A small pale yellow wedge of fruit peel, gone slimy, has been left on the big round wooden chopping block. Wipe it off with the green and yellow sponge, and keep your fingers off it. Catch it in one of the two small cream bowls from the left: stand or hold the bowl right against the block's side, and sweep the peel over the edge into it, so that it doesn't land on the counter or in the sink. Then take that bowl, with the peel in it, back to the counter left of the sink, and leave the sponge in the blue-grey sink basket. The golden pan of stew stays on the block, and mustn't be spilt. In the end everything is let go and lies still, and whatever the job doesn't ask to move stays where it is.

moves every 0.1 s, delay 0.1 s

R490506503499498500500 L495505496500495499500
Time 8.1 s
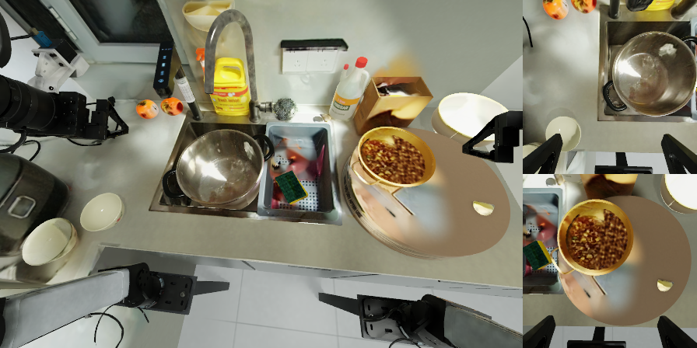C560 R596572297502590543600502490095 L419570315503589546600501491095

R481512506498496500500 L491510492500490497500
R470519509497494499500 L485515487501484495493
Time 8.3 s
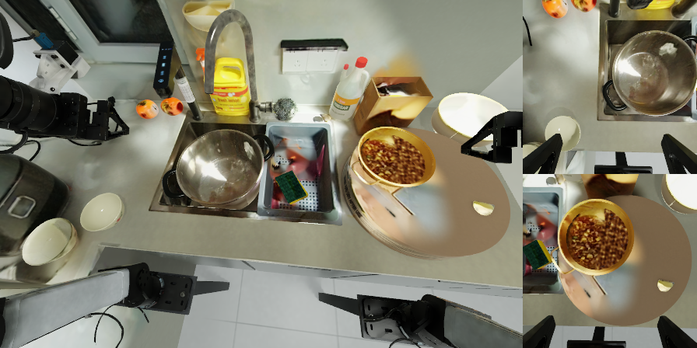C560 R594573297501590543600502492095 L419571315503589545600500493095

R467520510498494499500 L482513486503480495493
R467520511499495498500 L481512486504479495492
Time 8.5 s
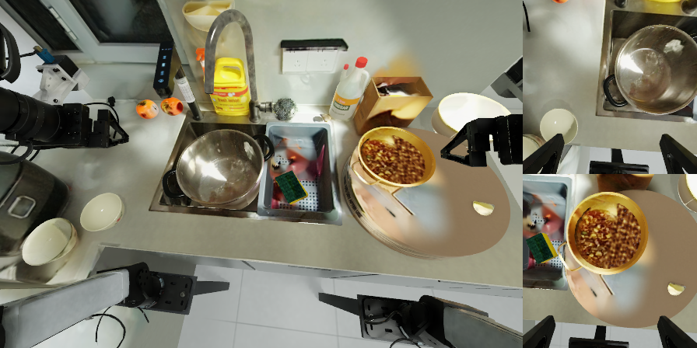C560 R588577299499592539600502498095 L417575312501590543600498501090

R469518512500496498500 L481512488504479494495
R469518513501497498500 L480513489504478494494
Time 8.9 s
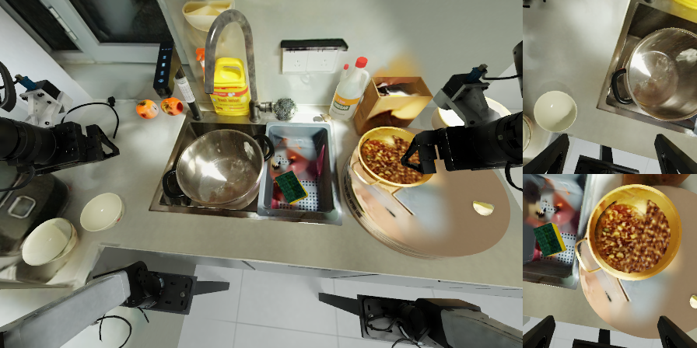C560 R576584301496593536600501508095 L410581306496590543597493523081

R467522516499496499500 L482513489504478494495
R467524516498496499500 L481513489504478494493
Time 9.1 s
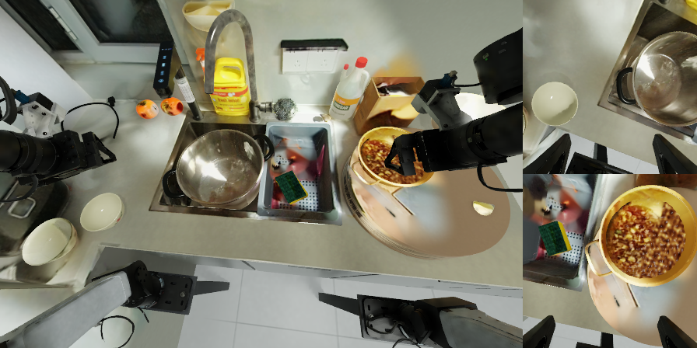C560 R570587303495594535599501512095 L408584303494590542594490533077

R467523516498496499500 L482514489504479494500
R467523516499496499500 L482514489504479494494
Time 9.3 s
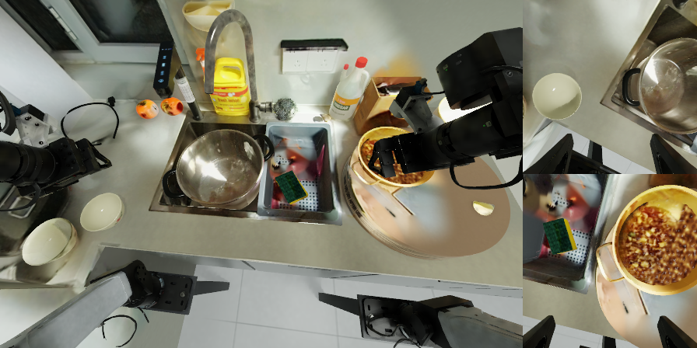C560 R564591304494594533599501516095 L405588301492591541589488544073

R466523515499496498500 L483514489504479494500
R465523515499495498500 L483514489504479494494
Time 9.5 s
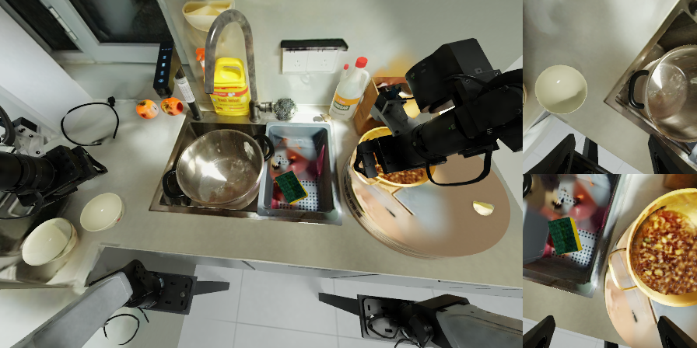C560 R558595306493595531598500520095 L402591298489591540583486554069

R465523515498495499500 L483515488504479494495
R466524515498495499500 L483515488504479494494
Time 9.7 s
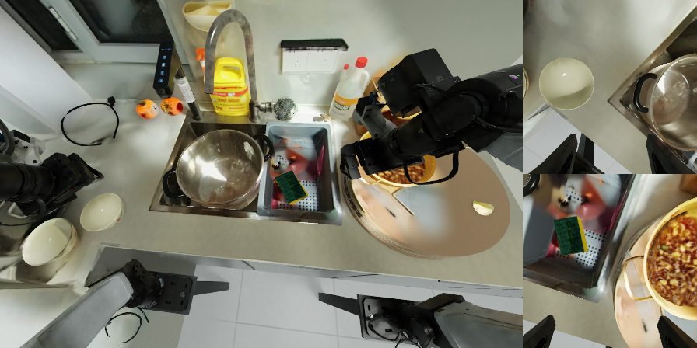C560 R552599308493596529597500525095 L399594295488591539576483563065

R466523515499495499500 L483515489504479494500
R466523515499494499500 L483515489504480494494
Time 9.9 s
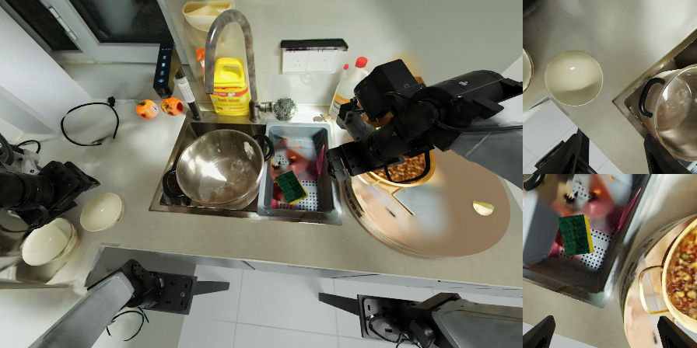C560 R547604309493596526596500528095 L396597293486592537568481571062

R466524515500494500500 L482515489504480494495
R468525516500495500500 L482515489504480495493
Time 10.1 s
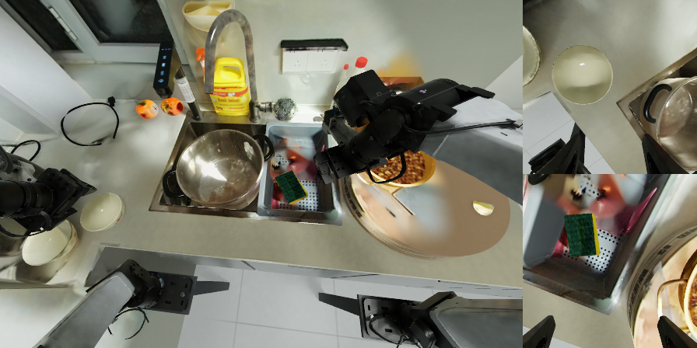C560 R541609311493597523595500533095 L393601290485592536559479578058

R469526516501495500500 L483515489504480495495
R471529515501497501500 L483515489504480495494
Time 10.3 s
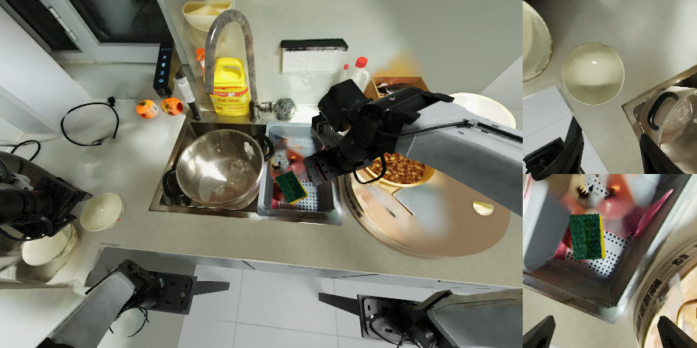C560 R537614312492597521593499536095 L390604287484593534549478584053

R473531515 L482515489504480495500
R476535513 L483517489504480495494
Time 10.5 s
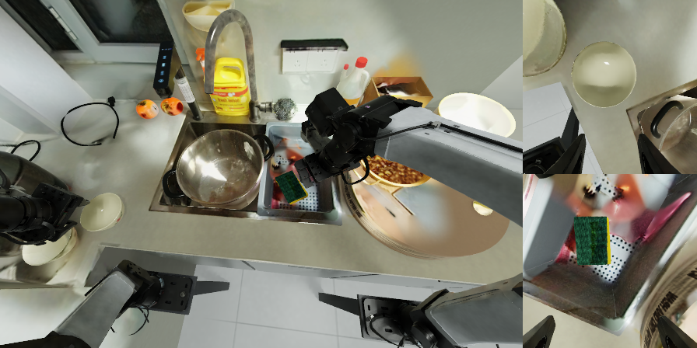C560 R532619314492598520592499538095 L388607285483593533539476589050

R479540510 L483519490503480495495
R483542507 L485520492503485496500
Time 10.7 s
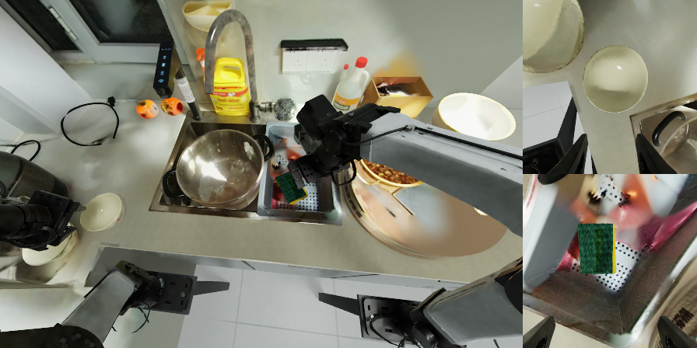C560 R529624315491597521592500539095 L385610282482593531528475592046

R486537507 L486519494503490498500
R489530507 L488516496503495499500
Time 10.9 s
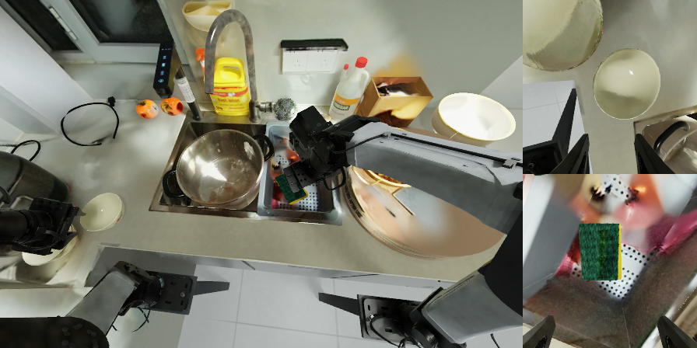C560 R527631316491598520592500539095 L383614280482594530520474594044

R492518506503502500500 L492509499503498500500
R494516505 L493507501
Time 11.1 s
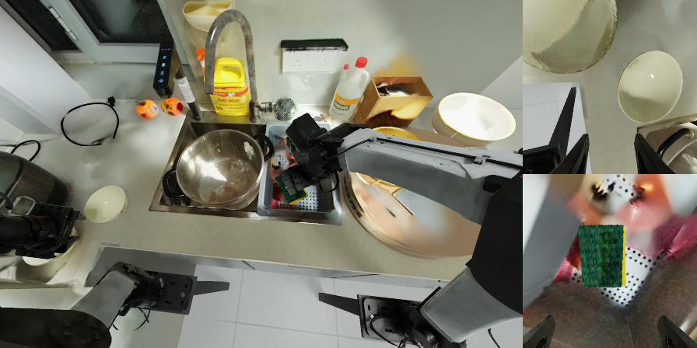C560 R525635316491597521592501539095 L382617279481594529516473595044

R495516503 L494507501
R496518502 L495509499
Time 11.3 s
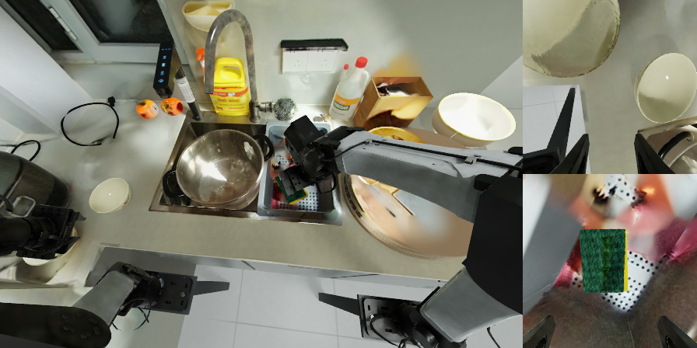C560 R524637317490597522592501538095 L381618279481593530515473595044

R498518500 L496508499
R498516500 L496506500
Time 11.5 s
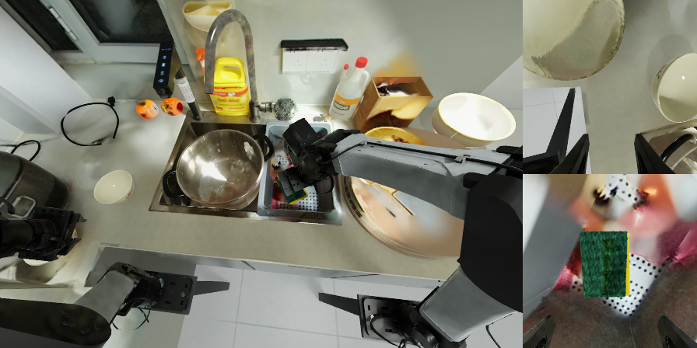C560 R523639318490597523592501538095 L380620278481593530515473595044

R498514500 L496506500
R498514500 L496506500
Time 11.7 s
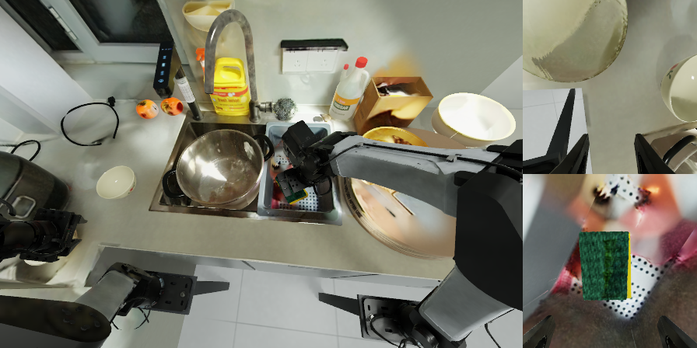C560 R523640318490597523592501538095 L380620278481593530515472595044

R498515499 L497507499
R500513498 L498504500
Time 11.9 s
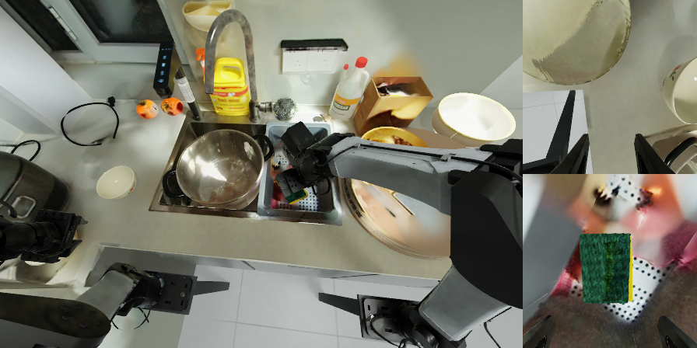C560 R522642318490597523592501538095 L379622278481593530515472595044

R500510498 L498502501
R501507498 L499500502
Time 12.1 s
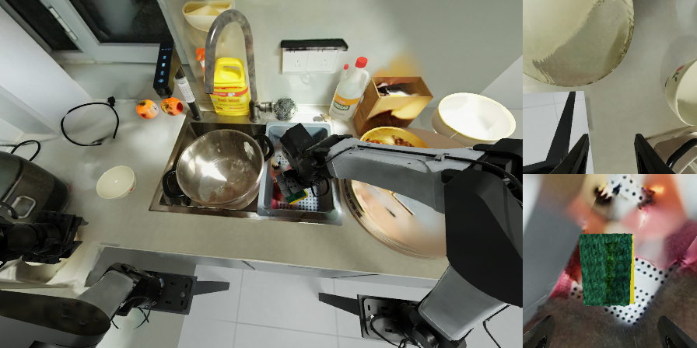C560 R522643318490597523592501538095 L379622277481593530516472595044

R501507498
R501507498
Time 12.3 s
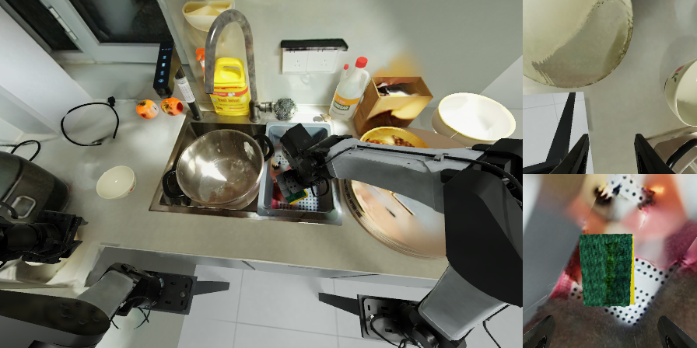C560 R522643318490597523593501538095 L379622277481593531516472595044

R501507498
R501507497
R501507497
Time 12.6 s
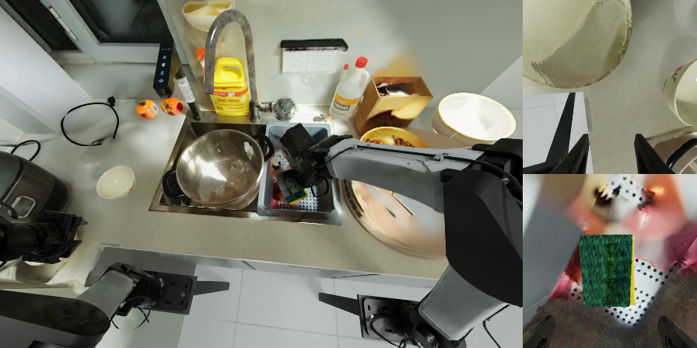C560 R522643318490597523593501538095 L379622278481593531516472595044

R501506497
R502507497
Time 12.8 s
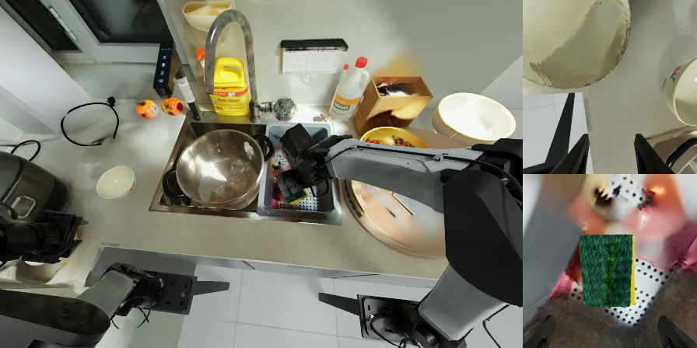C560 R522643318490597523593501538095 L379622278481593531516471594044

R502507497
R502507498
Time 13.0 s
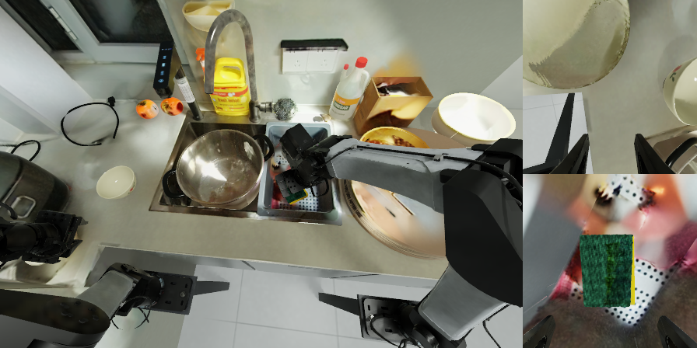C560 R522643318490597524593501538095 L379622278481593532517471594044

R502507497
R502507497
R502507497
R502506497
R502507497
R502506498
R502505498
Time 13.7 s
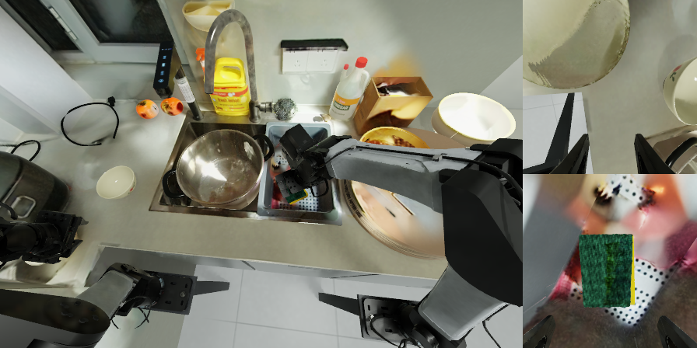C560 R522643318490597523593500538095 L379622278481593532517471594044

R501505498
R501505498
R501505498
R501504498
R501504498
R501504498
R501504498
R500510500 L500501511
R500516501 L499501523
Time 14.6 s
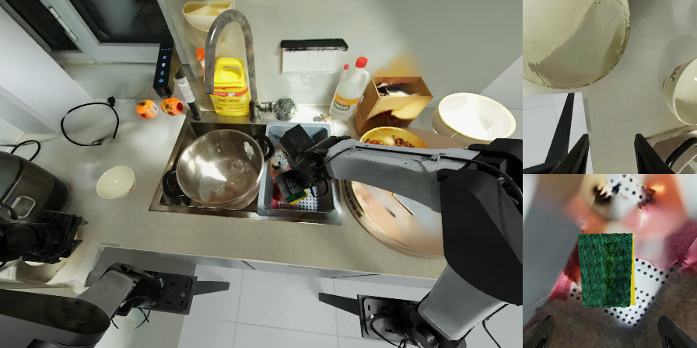C560 R522644318491597523593500538095 L379622278481593532517471594044

R499523503499502499500 L499502535
R499525505 L496499542500498502500
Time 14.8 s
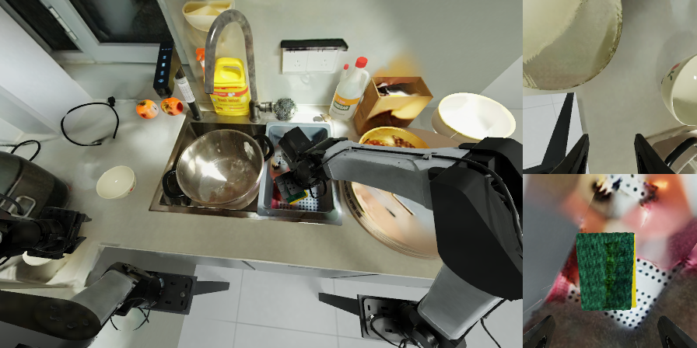C560 R522647318491597522593500537095 L380624281484594531518472594044

R498525507500503500500 L491494546501495504500
R497524508501503501500 L487491548502494505500
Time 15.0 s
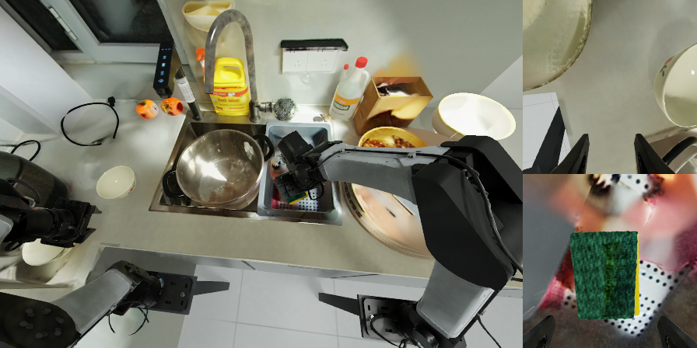C560 R522651319492597521593499537095 L382626288486594530520473594044

R498515507 L486490534503493505500
R498514507 L486498527503494504500
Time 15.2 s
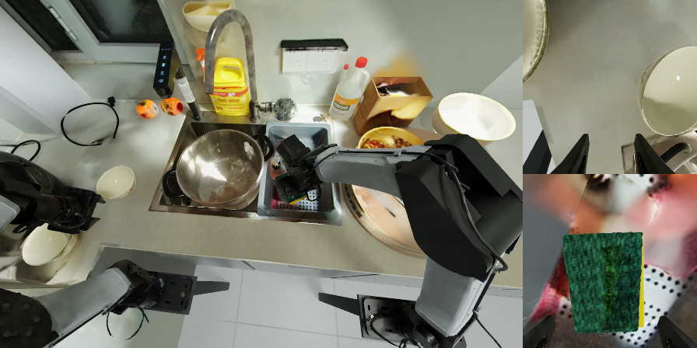C560 R521655319493597521593499536095 L381626295486594530520473594044

R498513508 L488504523502495504500
R499515507501502500500 L488507523501496504500
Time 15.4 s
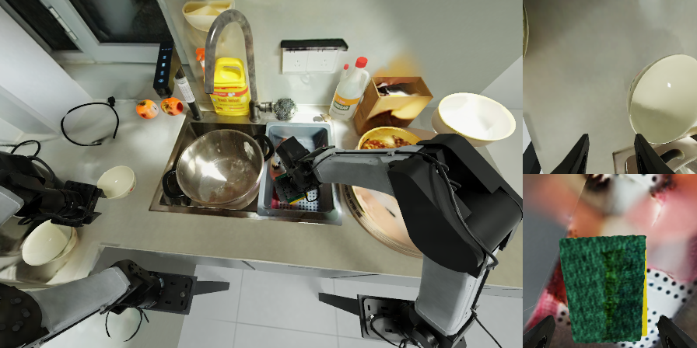C560 R521657320492597522594500535095 L380627298485594530518472594044

R500514506 L489507520502497504500
R500510506 L488505516503497504500
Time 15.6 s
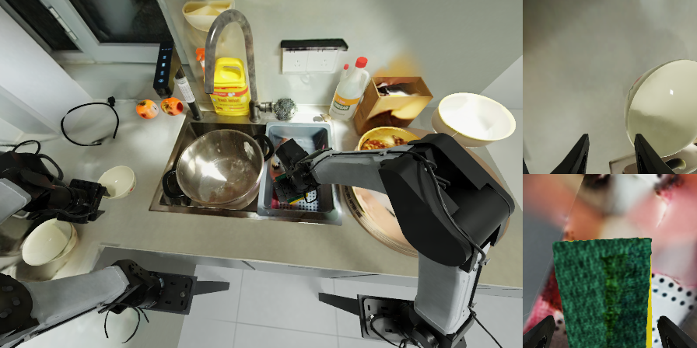C560 R521660320493597521594499535095 L379630300485594529517473595044

R499505508 L489504513503498504500
R498504508502502501500 L492506510501499503500
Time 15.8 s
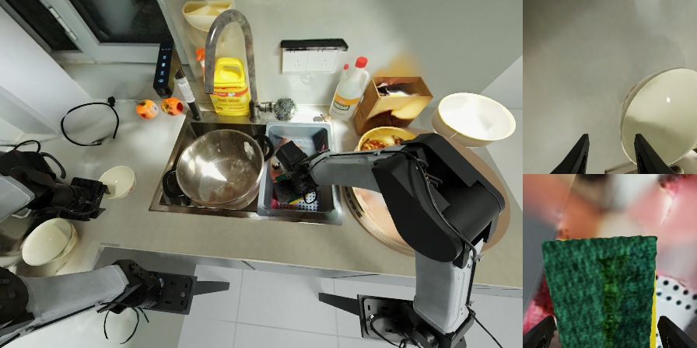C560 R521662320493598521594499534095 L378631302483594531517472595044

R499503507 L495507507
R499503507 L497508505
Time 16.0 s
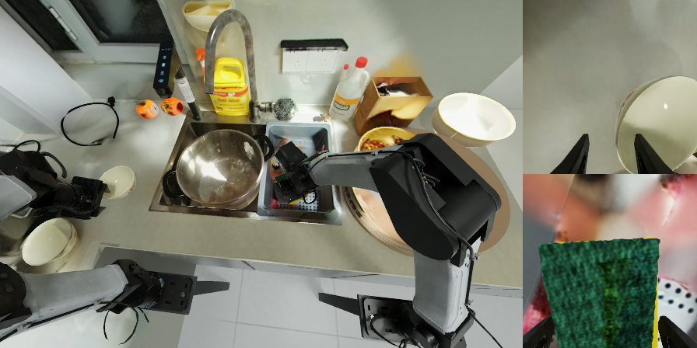C560 R521663320493597521594499534095 L377632304482593532517471594044

R499503507 L497508504
R499504507 L497508505
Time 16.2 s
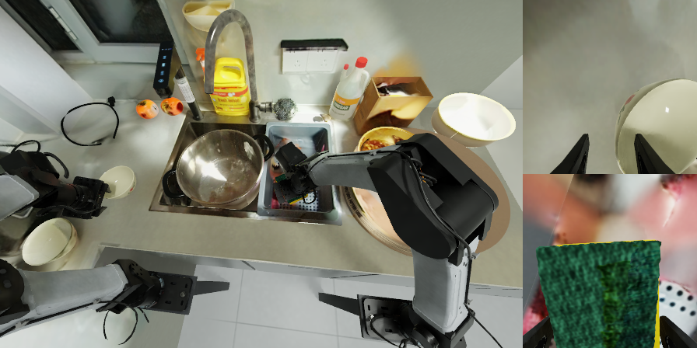C560 R521663321493597522594499534095 L376633304482593532517471594044

R499503506 L497506504
R499500506501502500460 L498503503500499502460
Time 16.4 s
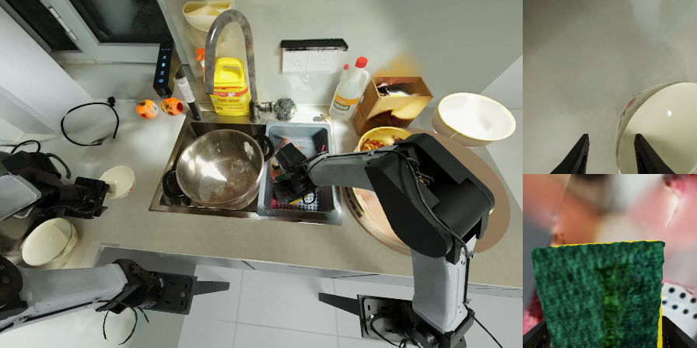C560 R521664321493597522594499534095 L376634305482593531517471594044

R499498507501502501460 L499501502500499502460
R499497507502501501480 L499500501500499501478
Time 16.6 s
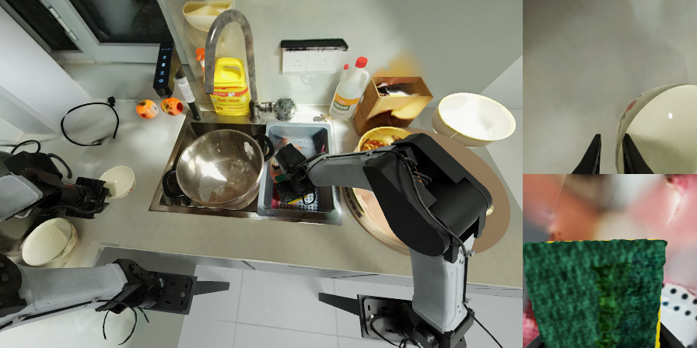C560 R521665321493597521594499533073 L376635305482593532517471594014

R499497507502501501486 L501502499498499501495
R499497506501501501486 L501502499
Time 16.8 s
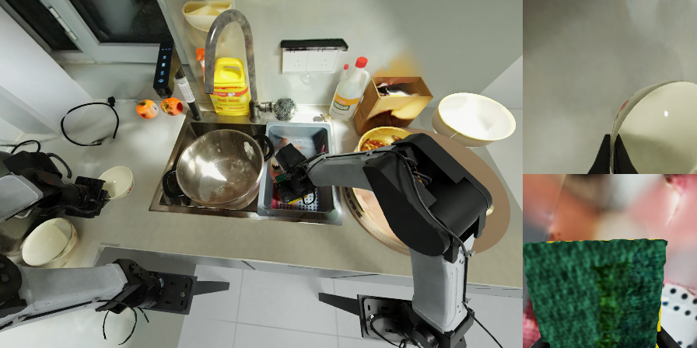C560 R521665321493597522594499533071 L375635306481593533517470594005

R499497506501501500486 L501502499
R499498505 L501502498
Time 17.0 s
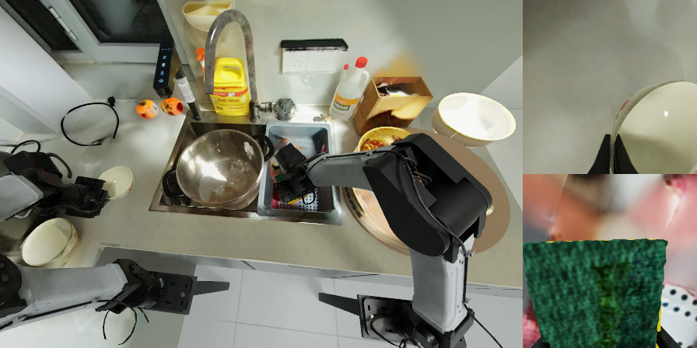C560 R521665321493597522594499533071 L375635306481593533517470594005

R499498506 L501502499
R499498505 L501502498
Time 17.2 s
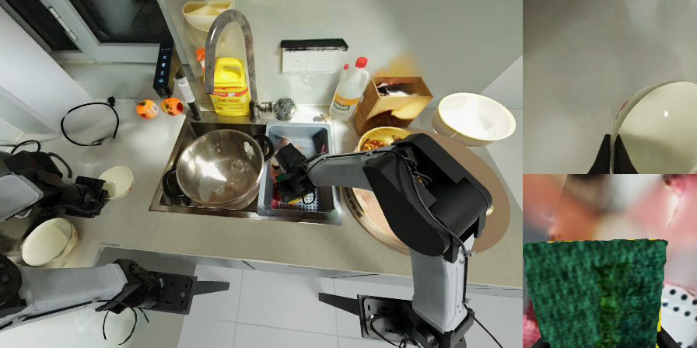C560 R521665321493597522595499533071 L375635306481593533517470594005

R499497505 L501502498
R499497506 L501502498
R499497505 L501502498
R499497506 L501502498
R499497505 L501502498
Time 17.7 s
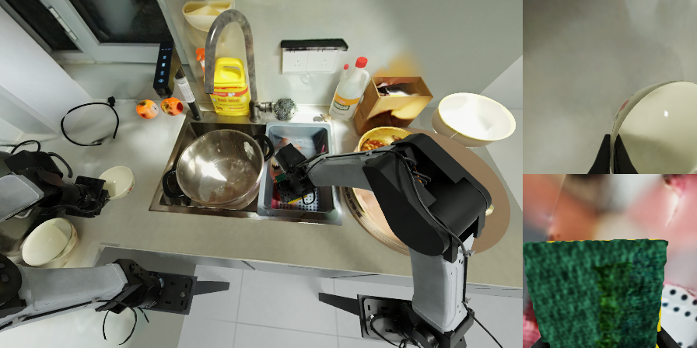C560 R521665321493597522595499532070 L375634306481593532517471594005

R499497505 L501502498
R499497505 L501502497
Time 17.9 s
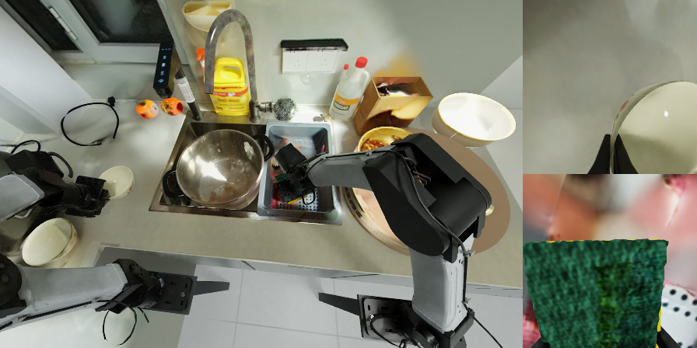C560 R521665321493597522595499532070 L375634306480593532516471594005

R499497505 L501502497
R499497506 L501502497
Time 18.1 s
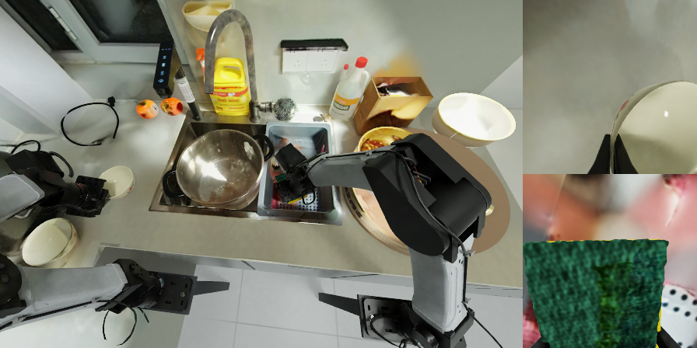C560 R521665321493597522595499532070 L375634306480593532516471594005

R499497505 L501502497
R500498503 L501502497
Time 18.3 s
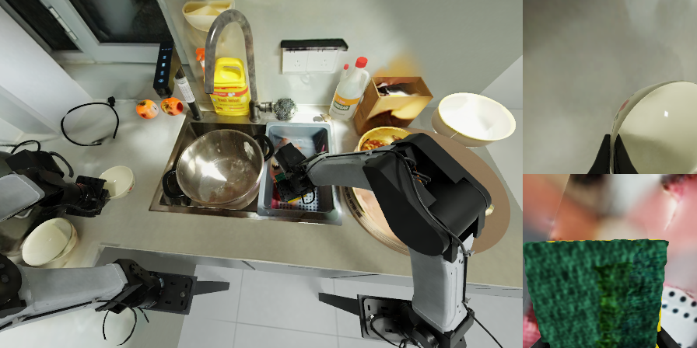C560 R520664322493597523595499532070 L375634306480593532516471594005

L501502497
L501502497
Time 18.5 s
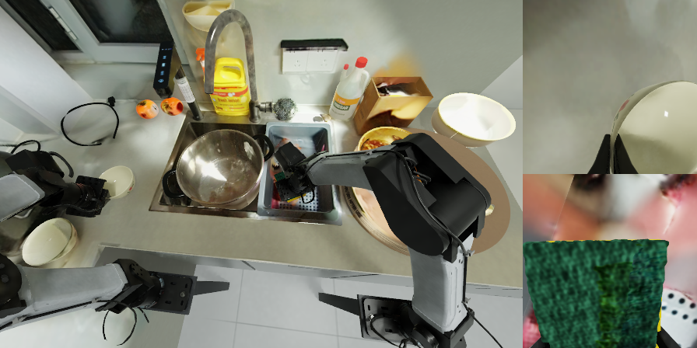C560 R520664322493597523595499532070 L375634306480593532516471594005

L501502497
L501502497
R503482496 L504484495499505499496
R504464491 L507466493499511499496
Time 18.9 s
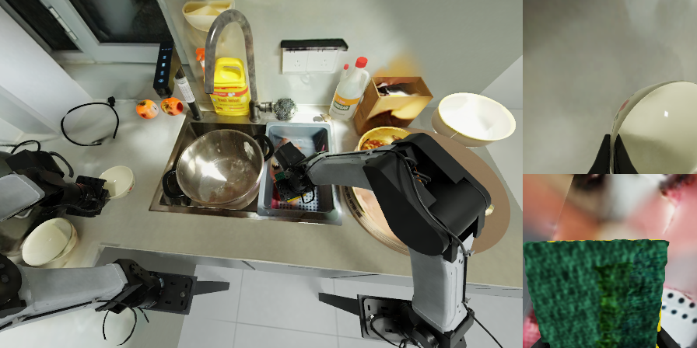C560 R520664322493597523595499532070 L375634306480593532516471594005

R506444486500503500490 L522453490499518500496
R508425484503507502490 L534444491502524500496
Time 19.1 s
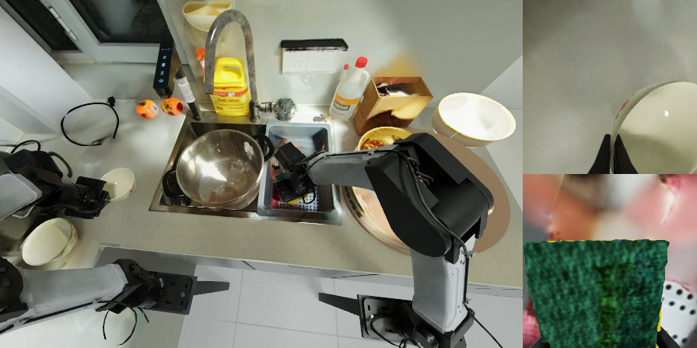C560 R522662320495598520595498532070 L378633303483594529520475595005

R509426483503511502490 L541453495506523501496
R512438479502513500490 L545467498507522500496
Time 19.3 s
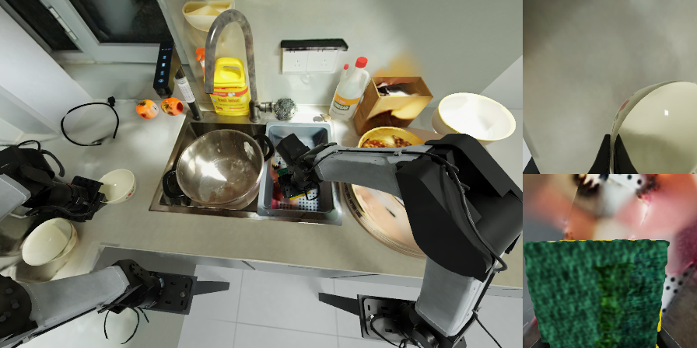C560 R522650320494597524596499528070 L382626300485595528529477593005

R515453475499515498490 L547480499506519498496
R516457475498516498490 L547489496505517497496
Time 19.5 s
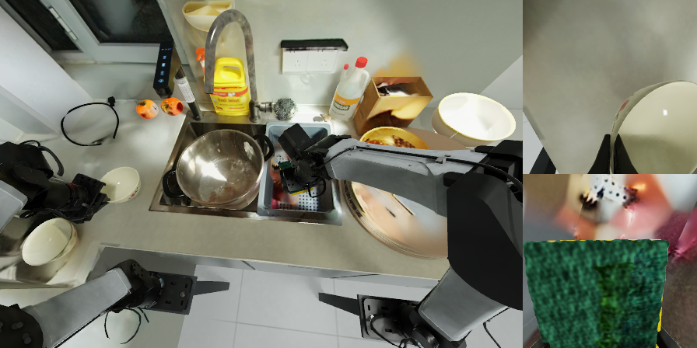C560 R523640318495596526598500522070 L389622298487594531540477589005

R515453478499517499490 L546490496505516497496
R514447482501517500490 L545489498507515498496
